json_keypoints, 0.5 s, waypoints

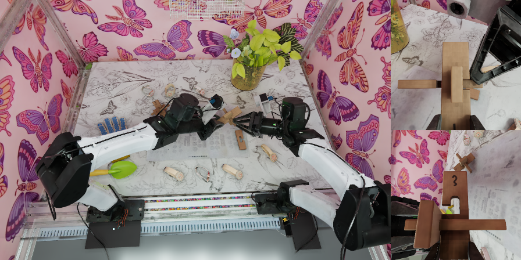R 251 -139 178, 38 87 -32, 15 -40 -91, 27. L 253 -73 187, 33 -82 -47, -92 -40 5, 27. Camera -130 30 825, 48 -3 -88, -4 -100 1
{"right": {"points": [205.9, -243.6, 216.4, 247.5, -129.9, 199.5, 254.6, -148.6, 156.8]}, "left": {"points": [213.0, 24.9, 243.4, 230.9, -82.8, 188.3, 274.2, -63.9, 185.7]}}

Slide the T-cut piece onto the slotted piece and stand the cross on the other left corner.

{"right": {"points": [205.8, -243.6, 216.4, 248.5, -132.4, 193.8, 253.6, -146.1, 162.5]}, "left": {"points": [217.6, 26.1, 241.2, 242.8, -78.7, 185.8, 274.4, -64.6, 184.2]}}
